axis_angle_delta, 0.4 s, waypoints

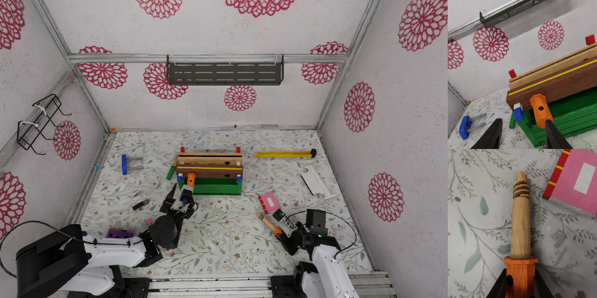R 172 -263 19, 43 38 -82, 66 -75 0, 25. L 280 95 189, 99 -11 -3, -11 -90 -42, 48. Camera -117 -51 881, 64 0 -77, -1 -100 -1

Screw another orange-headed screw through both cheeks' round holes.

right position: -0.1 -0.2 3.7; rotation: -0.22 0.71 -0.67 3.8; gripper: 0.0
left position: -0.3 0.6 -0.9; rotation: -0.99 0.15 0.00 7.2; gripper: 5.8
